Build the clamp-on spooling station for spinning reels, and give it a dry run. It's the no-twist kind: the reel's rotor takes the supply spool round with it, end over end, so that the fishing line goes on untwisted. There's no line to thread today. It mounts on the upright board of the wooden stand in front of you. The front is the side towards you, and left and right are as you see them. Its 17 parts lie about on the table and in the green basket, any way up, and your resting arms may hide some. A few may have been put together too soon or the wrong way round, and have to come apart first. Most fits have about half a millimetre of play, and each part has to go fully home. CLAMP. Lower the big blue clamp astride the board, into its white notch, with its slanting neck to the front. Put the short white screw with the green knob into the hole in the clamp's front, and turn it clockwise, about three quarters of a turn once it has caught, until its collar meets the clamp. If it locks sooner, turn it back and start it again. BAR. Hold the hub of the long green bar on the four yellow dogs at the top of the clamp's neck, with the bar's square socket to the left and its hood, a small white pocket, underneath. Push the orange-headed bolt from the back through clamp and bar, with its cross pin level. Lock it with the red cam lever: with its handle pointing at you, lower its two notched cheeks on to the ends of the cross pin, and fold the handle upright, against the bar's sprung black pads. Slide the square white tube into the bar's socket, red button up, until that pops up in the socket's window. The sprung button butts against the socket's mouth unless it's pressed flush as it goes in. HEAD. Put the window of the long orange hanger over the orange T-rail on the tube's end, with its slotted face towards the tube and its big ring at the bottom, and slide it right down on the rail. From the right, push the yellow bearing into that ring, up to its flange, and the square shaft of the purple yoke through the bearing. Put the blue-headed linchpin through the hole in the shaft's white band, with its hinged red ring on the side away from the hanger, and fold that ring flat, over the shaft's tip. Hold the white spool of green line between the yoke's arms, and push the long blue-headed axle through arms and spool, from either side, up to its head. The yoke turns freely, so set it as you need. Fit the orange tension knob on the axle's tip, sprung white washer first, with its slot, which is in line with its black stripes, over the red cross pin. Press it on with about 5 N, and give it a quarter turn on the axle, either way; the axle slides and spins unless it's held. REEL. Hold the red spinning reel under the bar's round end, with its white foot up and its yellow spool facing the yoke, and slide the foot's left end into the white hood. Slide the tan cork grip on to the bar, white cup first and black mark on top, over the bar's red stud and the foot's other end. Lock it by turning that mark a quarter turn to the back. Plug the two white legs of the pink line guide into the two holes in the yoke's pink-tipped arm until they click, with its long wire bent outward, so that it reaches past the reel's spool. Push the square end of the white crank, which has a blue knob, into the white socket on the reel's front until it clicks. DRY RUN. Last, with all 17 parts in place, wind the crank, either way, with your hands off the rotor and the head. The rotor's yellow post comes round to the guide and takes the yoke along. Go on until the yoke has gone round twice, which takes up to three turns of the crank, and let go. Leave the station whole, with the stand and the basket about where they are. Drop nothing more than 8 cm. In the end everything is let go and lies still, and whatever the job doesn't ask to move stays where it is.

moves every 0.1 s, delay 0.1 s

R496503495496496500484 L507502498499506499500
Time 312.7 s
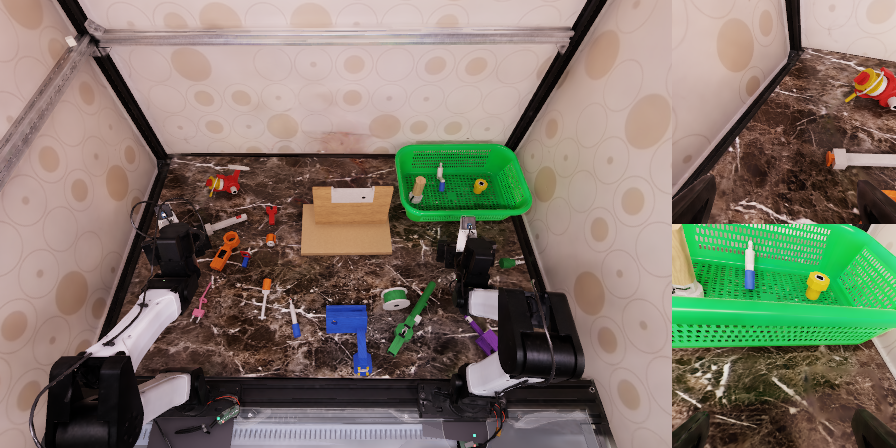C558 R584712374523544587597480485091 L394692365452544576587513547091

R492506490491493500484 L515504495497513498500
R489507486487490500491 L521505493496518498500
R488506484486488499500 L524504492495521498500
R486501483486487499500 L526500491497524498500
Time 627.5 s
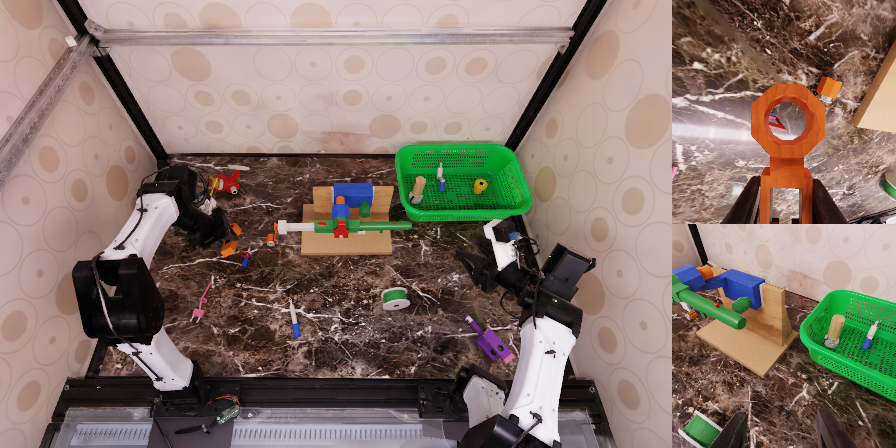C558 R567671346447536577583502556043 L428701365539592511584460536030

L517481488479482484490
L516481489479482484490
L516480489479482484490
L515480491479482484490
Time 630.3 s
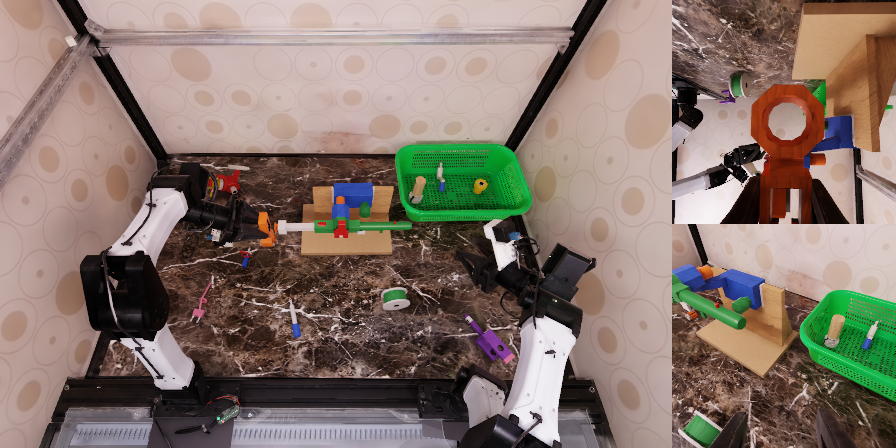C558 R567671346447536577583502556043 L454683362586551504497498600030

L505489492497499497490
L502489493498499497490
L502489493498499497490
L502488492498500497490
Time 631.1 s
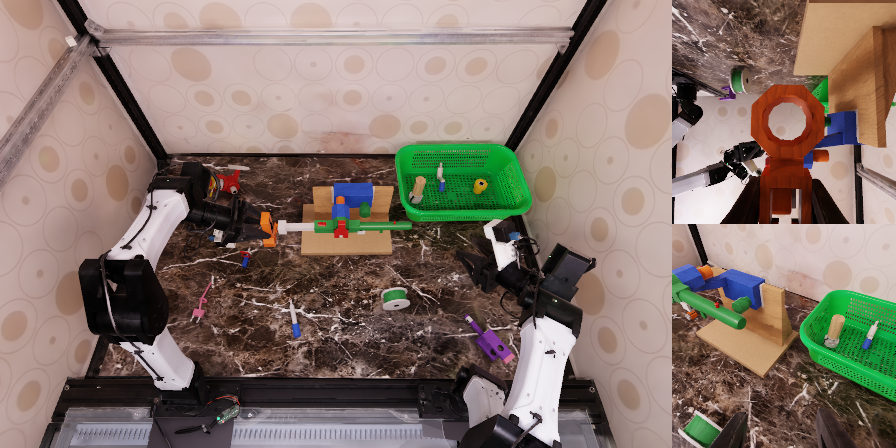C558 R567671346447536577583502556043 L456681361587550504497499600030

L500499498
hold
hold
hold
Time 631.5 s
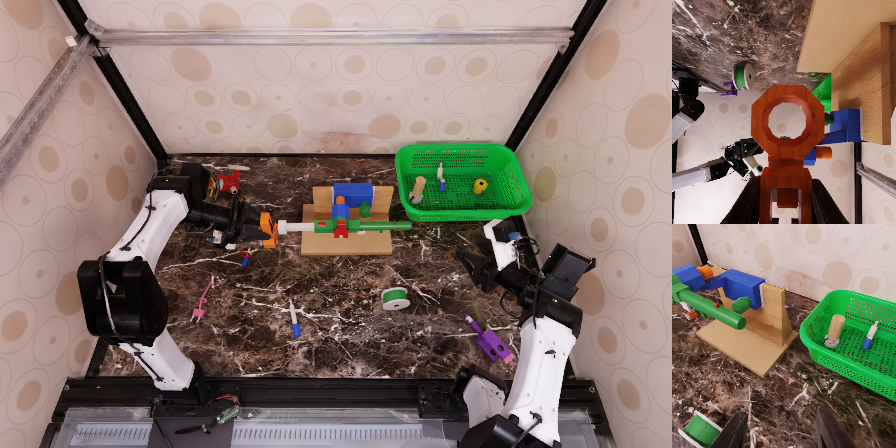C558 R567671346447536577583502556043 L456680359587549503497501600030

hold
L501500503
L502500505
L503500505
L504500506
L504501504
L503501503
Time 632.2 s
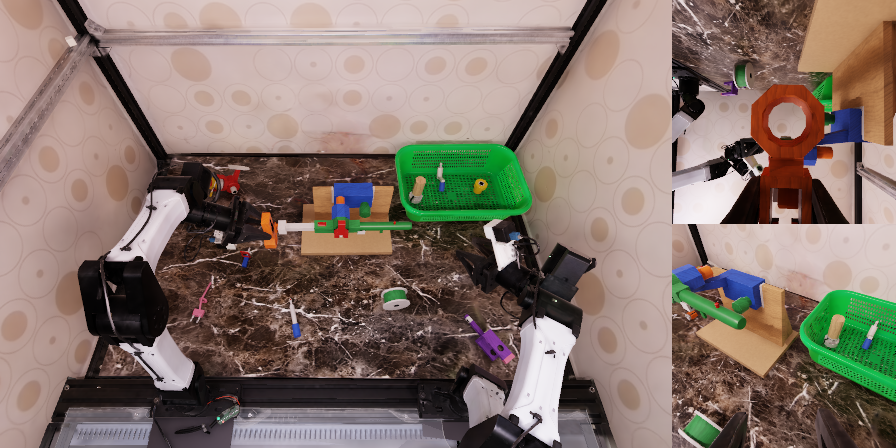C558 R567671346447536577583502556043 L457680359587549502497501600030

L502501503
L501501503
L501501503
L501501502
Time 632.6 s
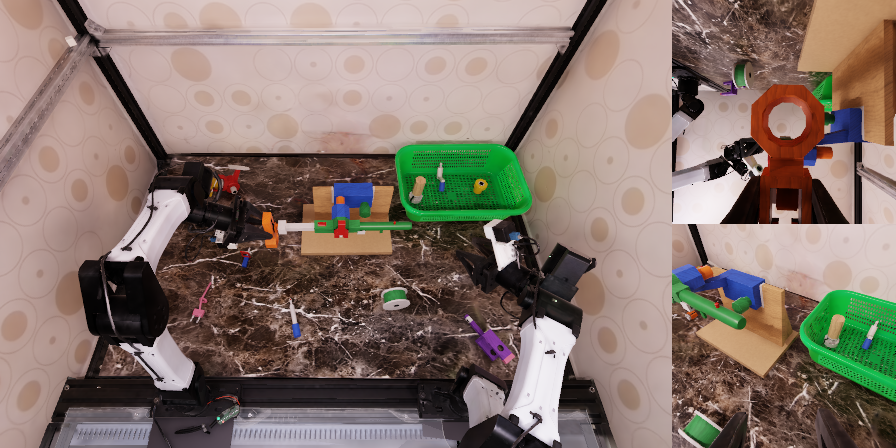C558 R567671346447536577583502556043 L457680360587549502497501600030

L501501502
hold
hold
hold
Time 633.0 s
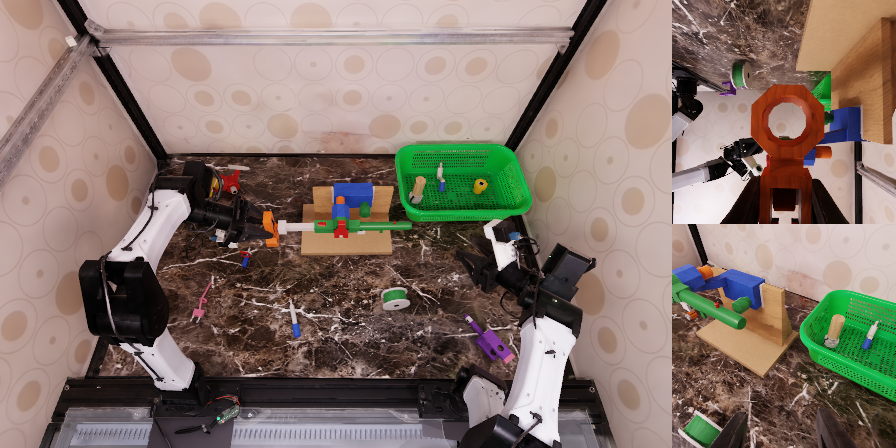C558 R567671346447536577583502556043 L457680360587549503497500600030

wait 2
L501502500
L503503500
L503503499
L503504498
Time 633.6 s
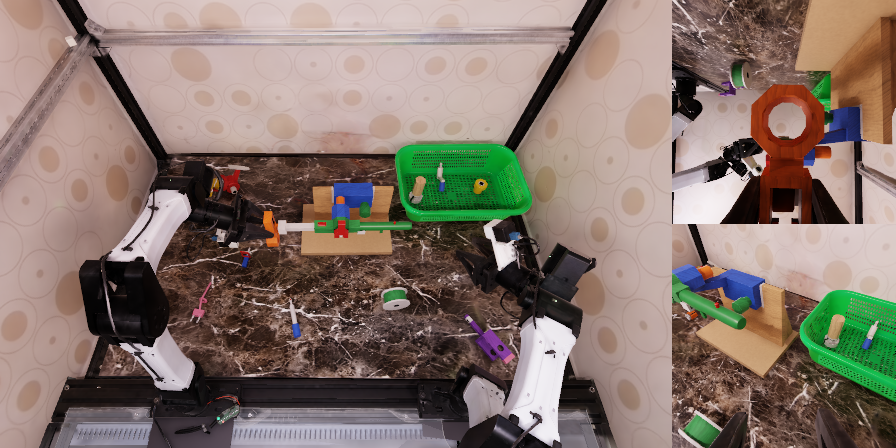C558 R567671346447536577583502556043 L458680360587549503496500600030

L500500500
hold
hold
hold
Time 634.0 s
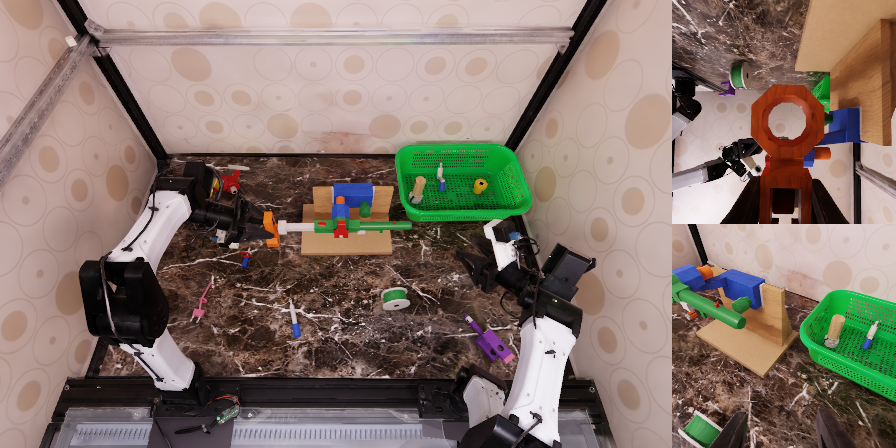C558 R567671346447536577583502556043 L458680360587549503496500600030

L498499501
L496499502
L497500501
L499502500
L501503500
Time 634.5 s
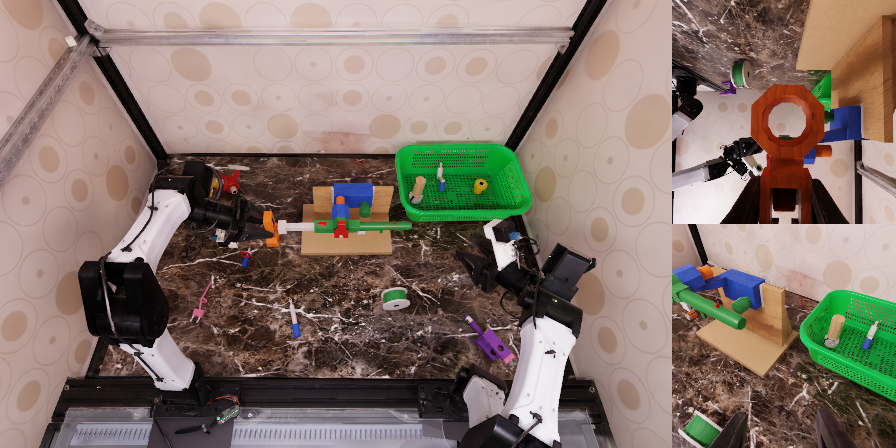C558 R567671346447536577583502556043 L458679360587549503497500600030

L501503500
L501503500
L502504499
L503504500
L503504500
L503503500
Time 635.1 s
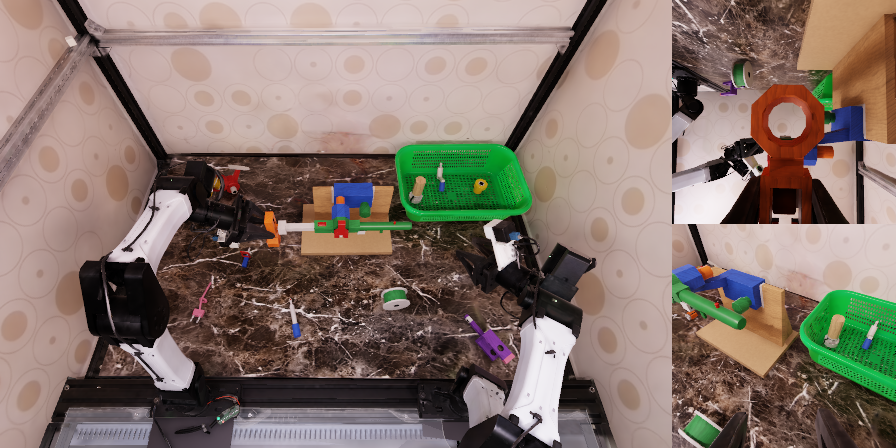C558 R567671346447536577583502556043 L458679360587549502497500600030

L503502500
L502502500
hold
hold
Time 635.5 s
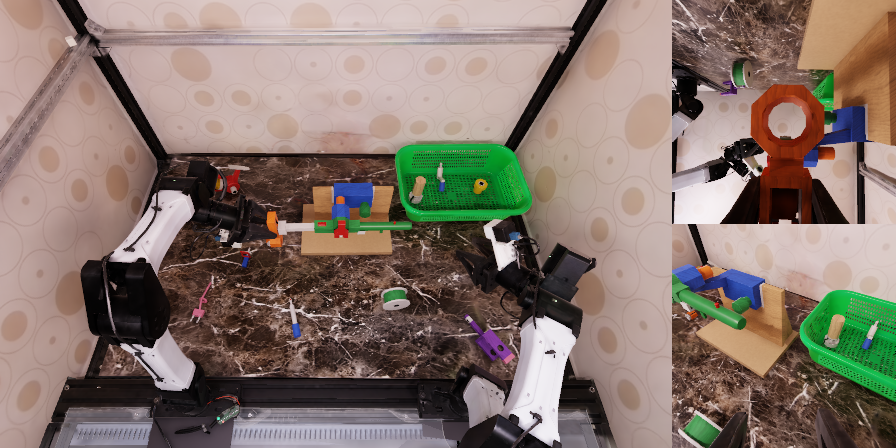C558 R567671346447536577583502556043 L460679360587549502497500600030

L499502500
hold
hold
hold
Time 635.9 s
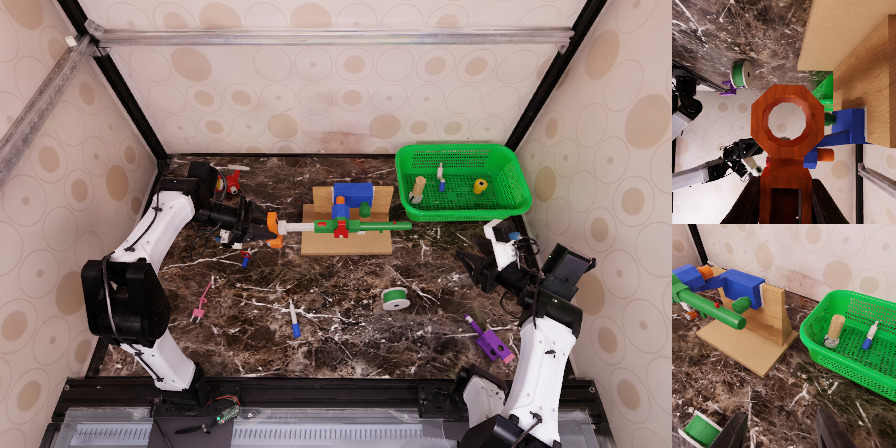C558 R567671346447536577583502556043 L460680360587549502497501600030

hold
hold
hold
hold
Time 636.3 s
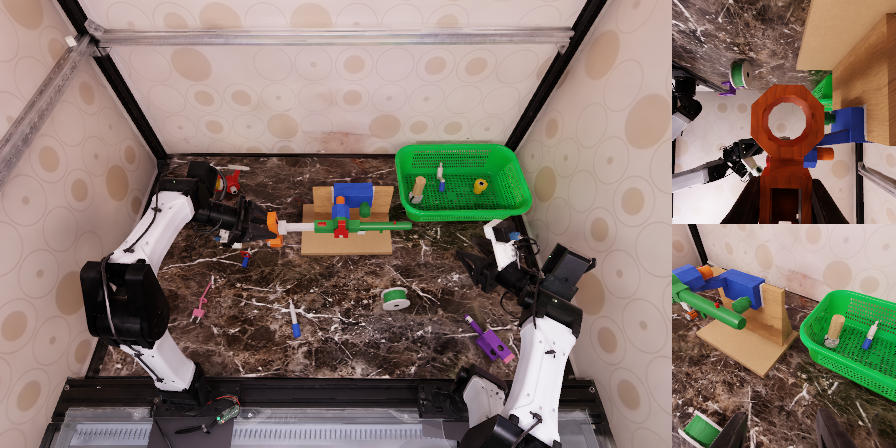C558 R567671346447536577583502556043 L459680360587549503497500600030

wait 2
L502500499
L504500499
L504499499501501499490
L505498499
L504497499
L505497499
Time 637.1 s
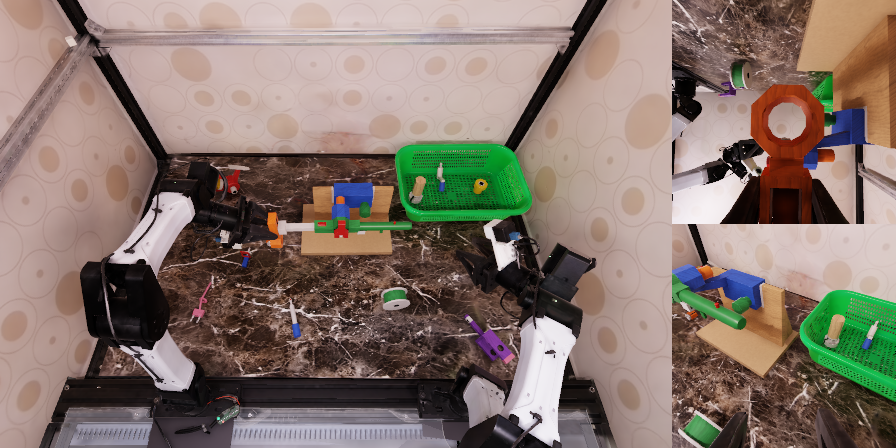C558 R567671346447536577583502556043 L460680360587549503497500600030

L505496499
L506496499500501498490
L506496499
L505496500
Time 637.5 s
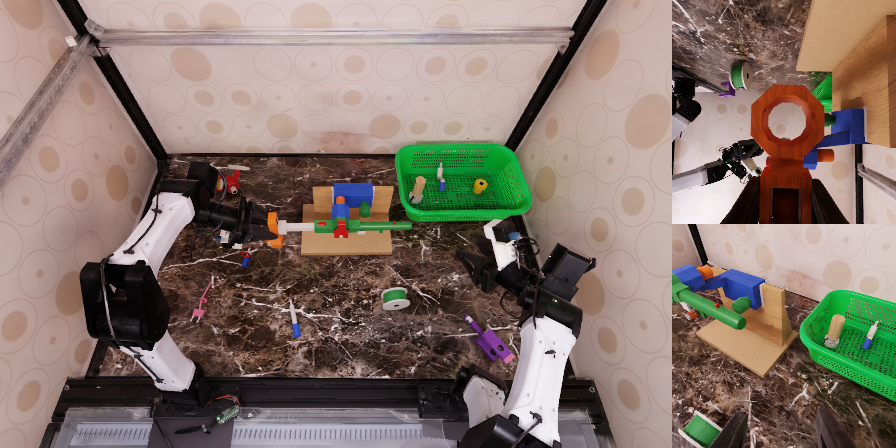C558 R567671346447536577583502556043 L460680360587550503496500600030

L505496500
L505496500
L505496500
L505496500
L505496500
L505496500
L505496500
L500500500500500500490
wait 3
L500503501
L500506501
L500509502501500501490
L500512503
L499514502
L499516502
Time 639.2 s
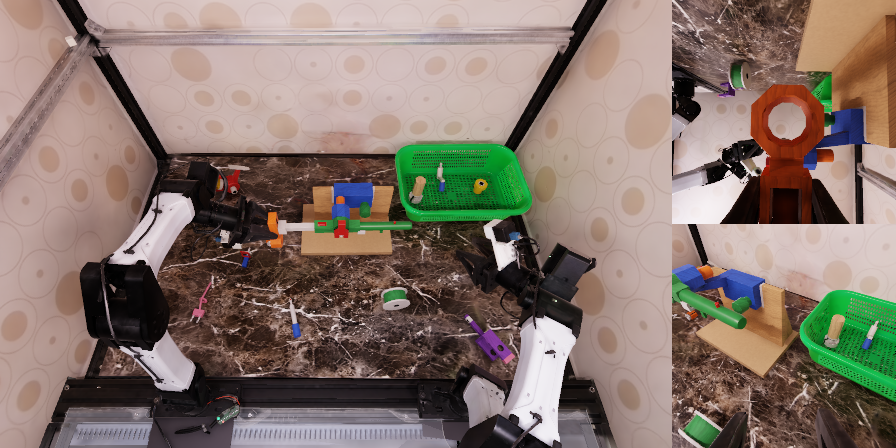C558 R567671346447536577583502556043 L460680360587549503496500600030

L499518502
L499518501
L499520501
L499522502
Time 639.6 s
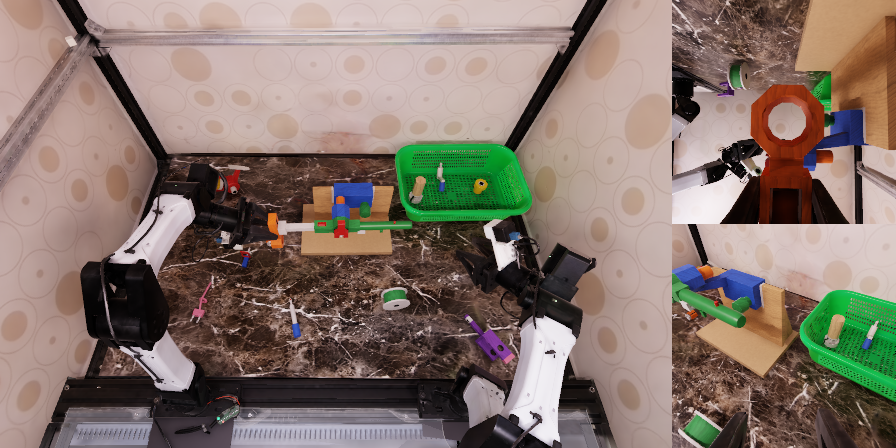C558 R567671346447536577583502556043 L460681360588548504496500600030

L499523502500500504490
L499522501499500504490
L499523500498500504490
L499524499497500504490
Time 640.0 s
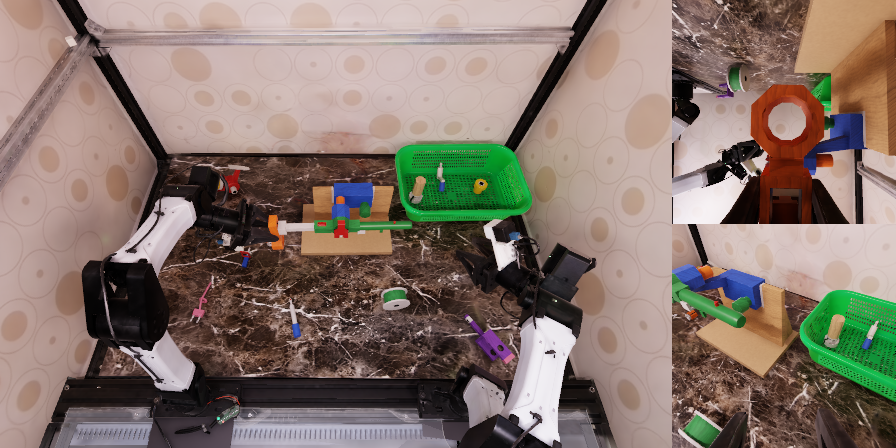C558 R567671346447536577583502556043 L460683360588548504496499600030

L498523499496500504490
L498522499496500505490
L498521499496500505490
L497522499496500505490
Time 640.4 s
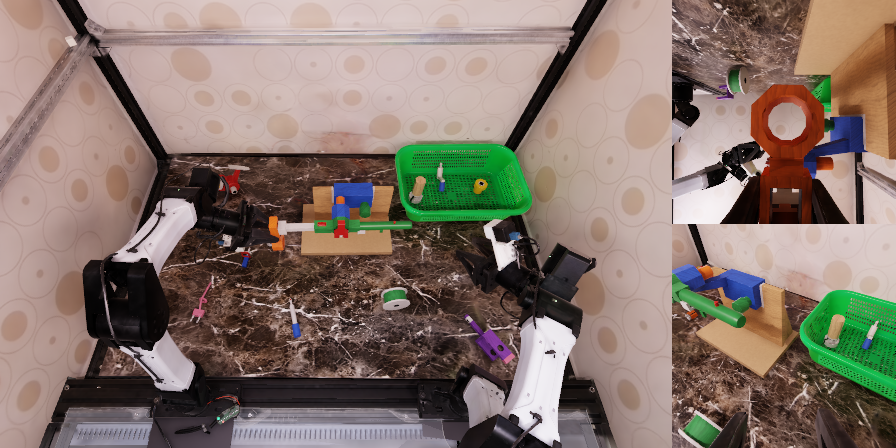C558 R567671346447536577583502556043 L460685360588548504496498600030

L497522499496500505490
L497522498496500505490
L498520498496500505490
L498517499497500504490
L498517499497500504490
L498517499497500504490
L498517499497500504490
L498517499497500504490
L498517499497500504490
L498516499497500504490
L498514499497500504490
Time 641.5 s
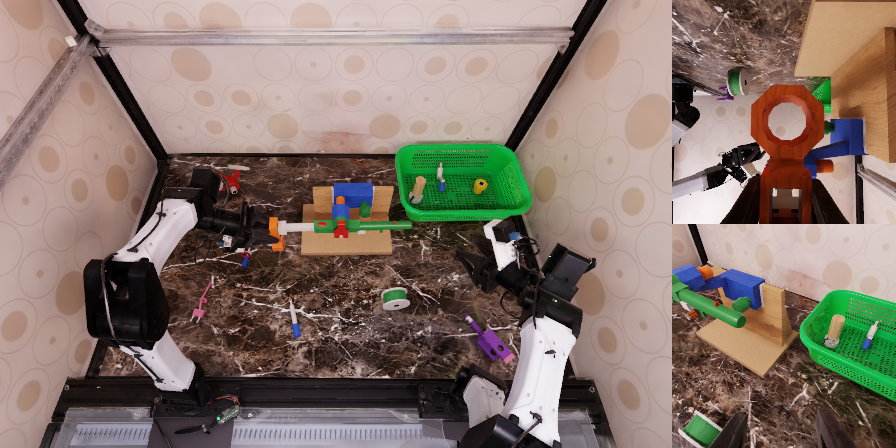C558 R567671346447536577583502556043 L460685360587548504496499600030

L498514499497500504490
L498513499497500504490
L498513499497500504490
L497508500499499502490
L496503501
L496503501
L496504501
L496504501
L496503500
L498501500500500501490
L501499499500500500490
L501499499
L500499500
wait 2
L499502500
L498505501500500501490
L497506501
L499508502
L501510502
L501510500
L502510498
L500510497499501501490
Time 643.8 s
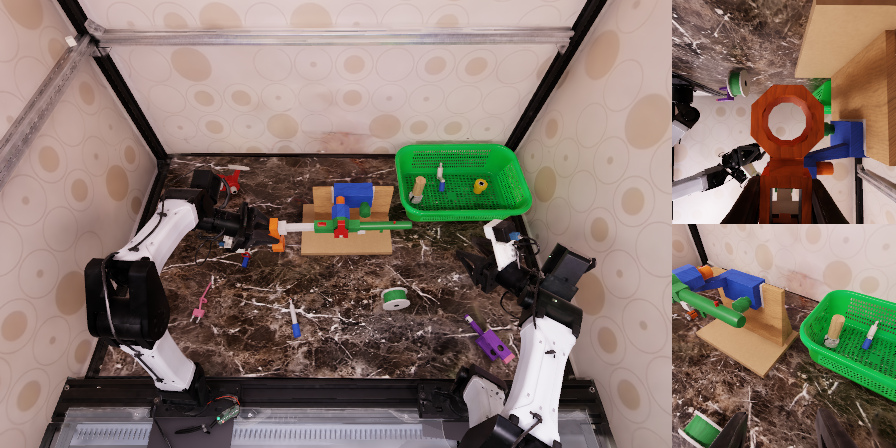C558 R567671346447536577583502556043 L460686360588548504496499600030

L499509496
L496510497498501502490
L494512497497500503490
L493513498497500503490
L492512501497499504490
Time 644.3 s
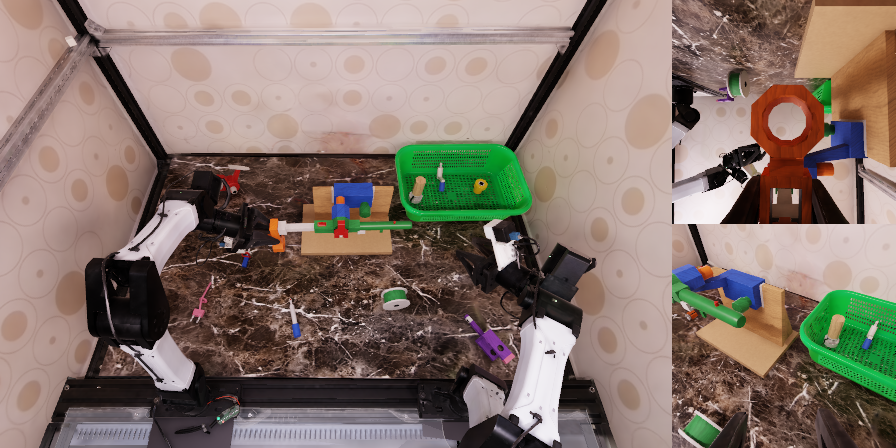C558 R567671346447536577583502556043 L460687360588548504496498600030

L492512503497499504490
L494513503497499505490
L497514504497499505490
L498516502497499505490
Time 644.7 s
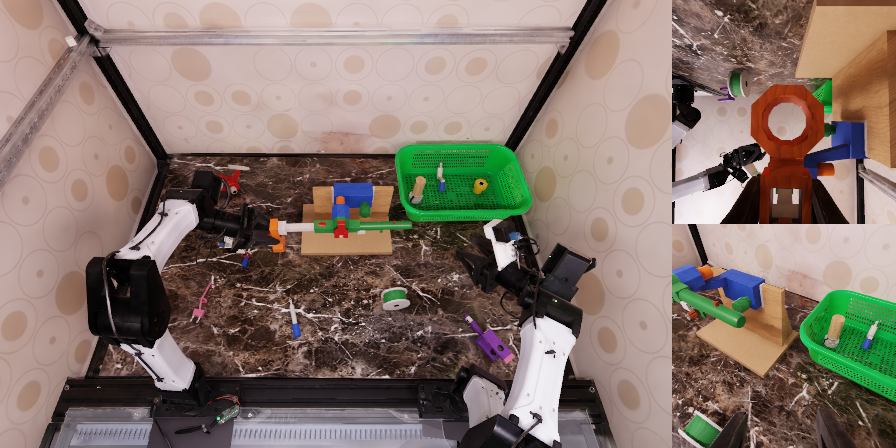C558 R567671346447536577583502556043 L460687360588548504497499600030

L498518500497499505490
L498518499496499505490
L498518498496499505490
L498518498496499505490
L498518498496499505490
L500500500500500500490
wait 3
L497494502502499499490
L493488504503498498490
L493488503503498498536
L493488503503498498536
L494488499502499498529
L493488495501500498500
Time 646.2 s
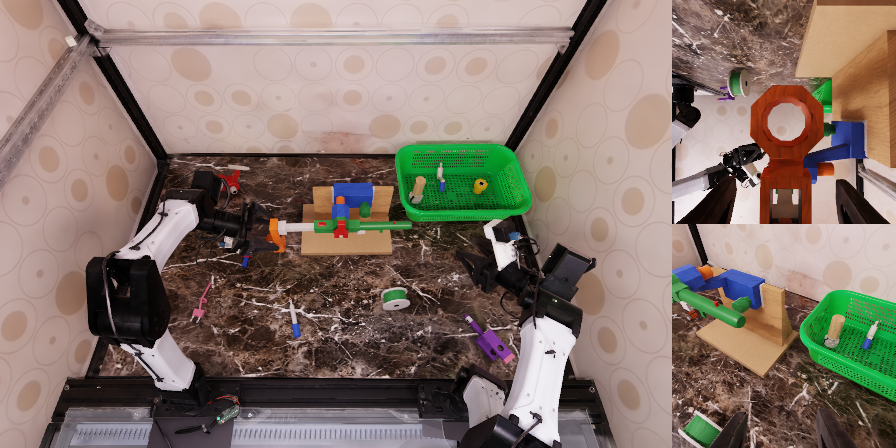C558 R567671346447536577583502556043 L460687360588547503497499600064

L487483497
L480478501503499497500
L477476505504498497500
L477479505504497497500
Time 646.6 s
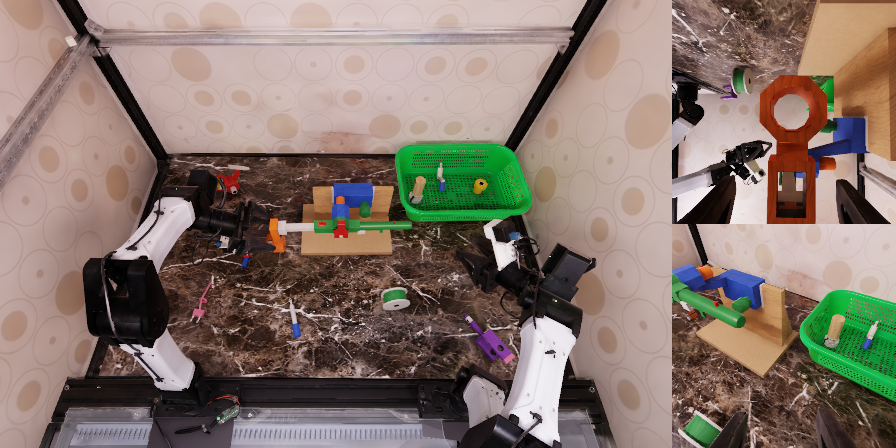C558 R567671346447536577583502556043 L457684360588547503497498600064

L485489501501499498500
L490497499499500499500
L493502499498501500500
L494505499498501501500
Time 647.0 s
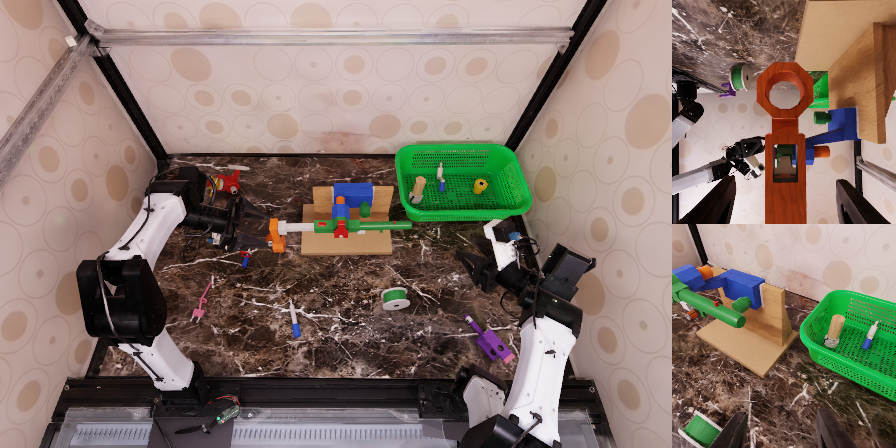C558 R567671346447536577583502556043 L454682360588547504497497600064

L494503500
L493500501
L493499502
L493499502
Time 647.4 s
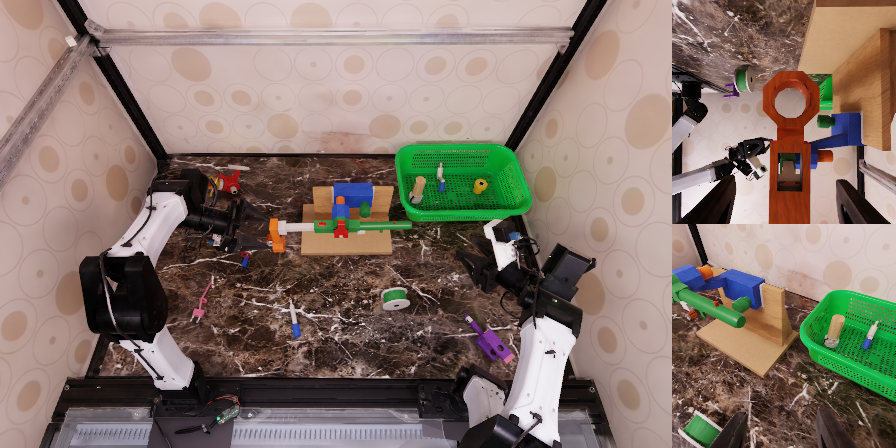C558 R567671346447536577583502556043 L454683359588547502498499600064

L494499503
L494499503
L494499503
L495499502
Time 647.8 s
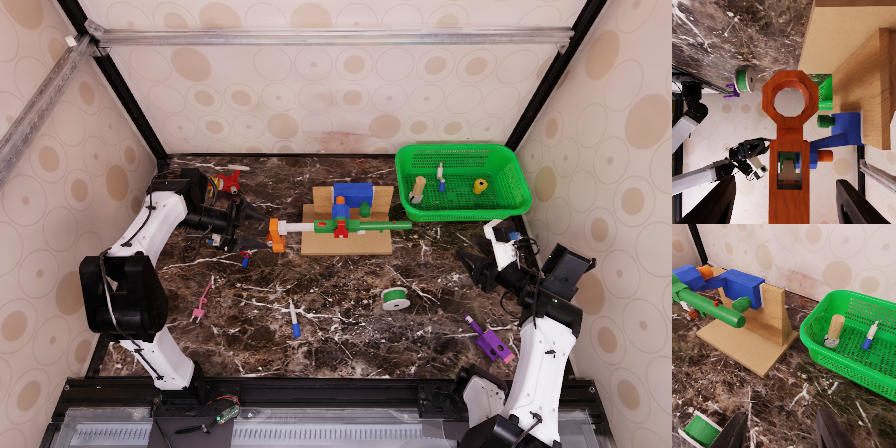C558 R567671346447536577583502556043 L454683359588547502498498600064

L496500501
hold
hold
hold
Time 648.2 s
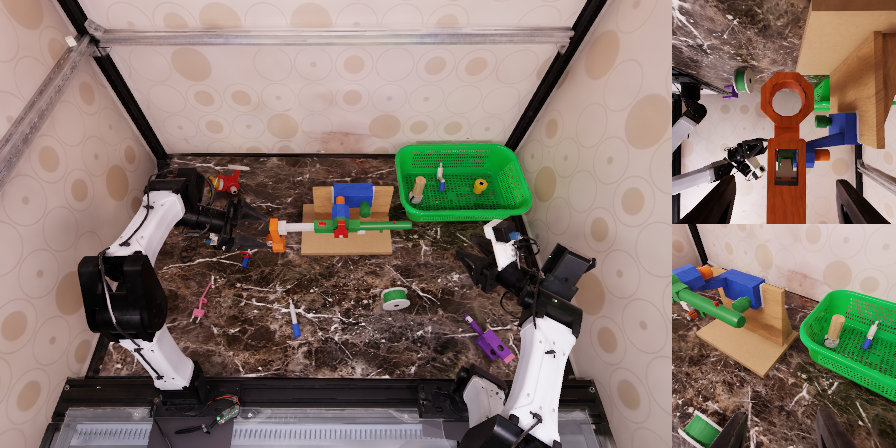C558 R567671346447536577583502556043 L453683360588548503498498600064

hold
hold
R506497508496505500526
R513493516492511501526
R520489524489516501514
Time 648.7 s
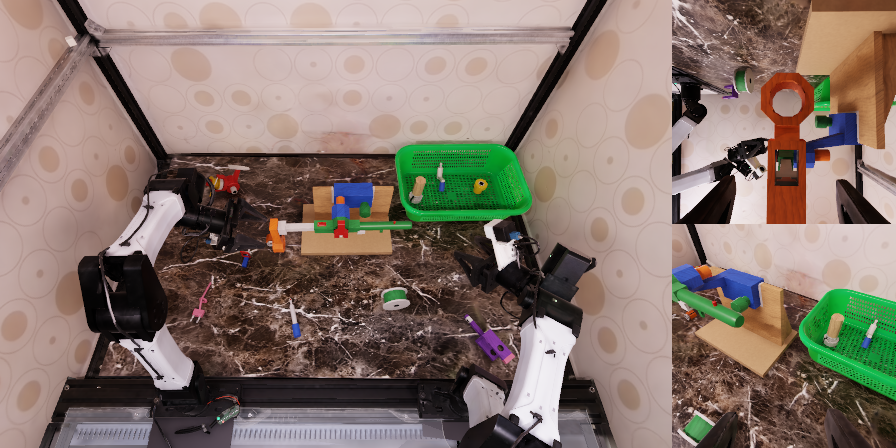C558 R568671346448537577584504555062 L453683360588548503498498600064

R523487527487519501500
R525486531487521503500
R525484534487523504500
R521488528489520504500
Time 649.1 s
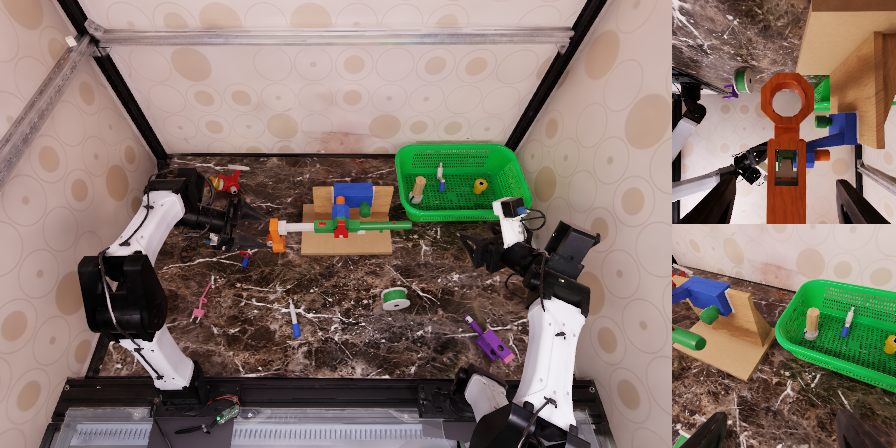C558 R573667355459545579591510541069 L453683360588548503498498600064

R521486530490521504500
R522484531491522505500
R519485528493520504500
R520484530494521505500
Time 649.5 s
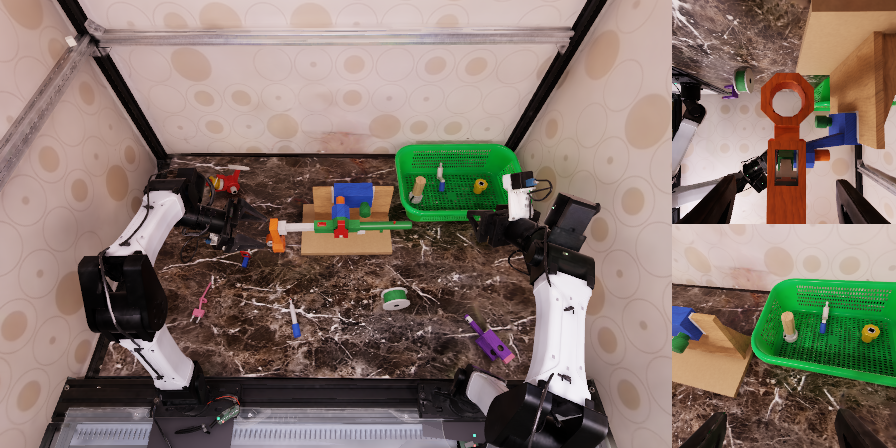C558 R578662365471551581596516524069 L453683360588548503497498600064

R520483531495523505500
R517484528496520504500
R517482530497522505500
R517481532498524505500
